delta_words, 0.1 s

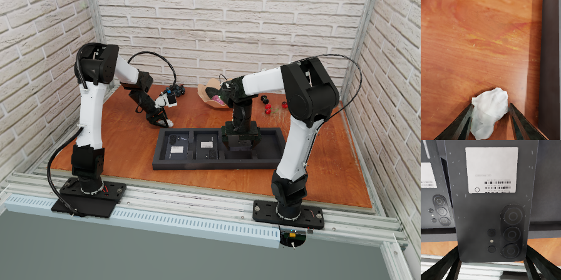R 101 621 808, 2 99 11, 100 -2 0, 78. L -190 687 1064, 56 82 8, 16 -1 -99, 51. Camera 701, 0 59 81, 100 0 0

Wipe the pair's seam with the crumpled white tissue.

R left 17 down 2 away 14 ccw 1 close 40 L left 2 up 1 near 1 tipaway 0 open 25
